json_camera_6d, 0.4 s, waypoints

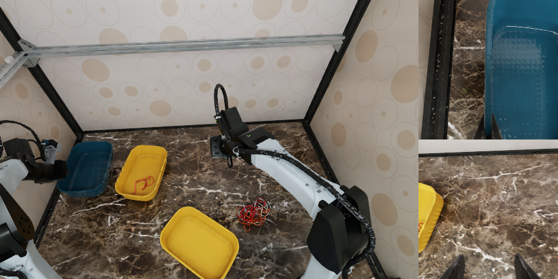R 37 26 757, -24 6 97, 97 -5 25, 52. L -546 125 840, 6 17 98, 98 -17 -3, 4. Camera 808, -1 -66 -76
{"right": {"position": [0.037, 0.026, 0.757], "rotation": [-0.068, -0.996, 0.049, 0.967, -0.054, 0.248], "gripper": 0.052}, "left": {"position": [-0.546, 0.125, 0.840], "rotation": [-0.165, -0.970, 0.178, 0.985, -0.172, -0.029], "gripper": 0.004}}

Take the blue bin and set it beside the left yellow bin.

{"right": {"position": [0.037, 0.026, 0.757], "rotation": [-0.068, -0.996, 0.051, 0.968, -0.053, 0.246], "gripper": 0.052}, "left": {"position": [-0.537, 0.148, 0.860], "rotation": [-0.179, -0.965, 0.190, 0.977, -0.198, -0.084], "gripper": 0.000}}
